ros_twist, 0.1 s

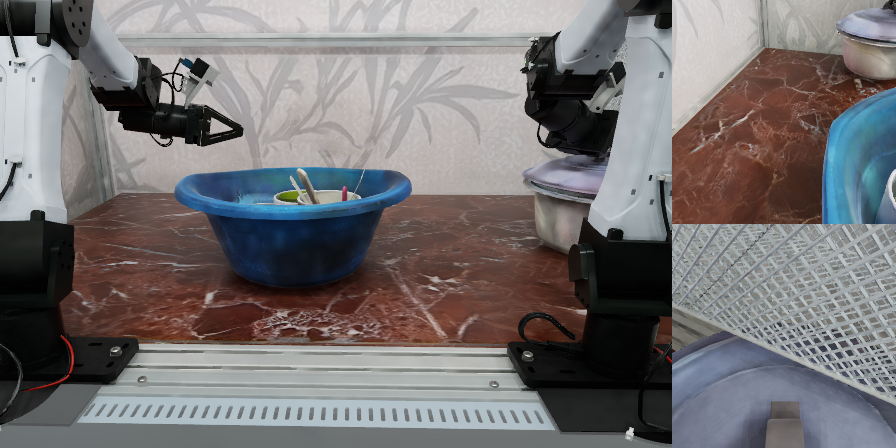R 370 -459 176, 44 -78 -44, -87 -49 2, 15. L 462 181 196, 27 -95 -17, -96 -27 1, 46. Camera -438 -30 303, 95 3 -31, 3 -100 0

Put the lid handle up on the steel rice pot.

right_twist: {linear: {x: 0.000, y: 0.000, z: 0.000}, angular: {x: 0.00, y: 0.00, z: 0.00}}
right_gripper: {position: 0.000}
left_twist: {linear: {x: 0.000, y: 0.000, z: 0.000}, angular: {x: 0.00, y: 0.00, z: 0.00}}
left_gripper: {position: 0.047}
